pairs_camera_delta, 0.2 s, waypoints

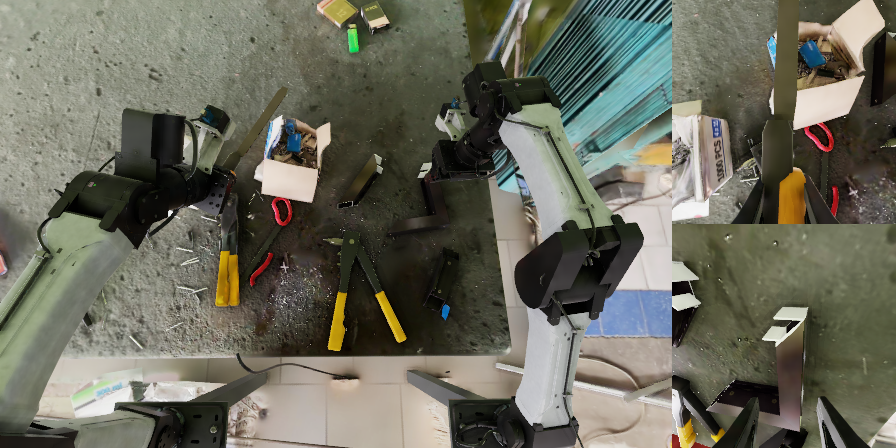R 218 -96 737, -21 33 92, 97 -6 24, 45. L -192 -80 625, 22 -22 95, 90 41 -11, 26. Camera 751, 0 -29 -96

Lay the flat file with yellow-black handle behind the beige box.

R: position x=+0 y=-1 z=+8 rotation rx=+0.6 ry=+0.2 rz=-1.1 grip=+1 | L: position x=+3 y=-39 z=+7 rotation rx=+0.7 ry=+1.6 rz=+2.2 grip=-26
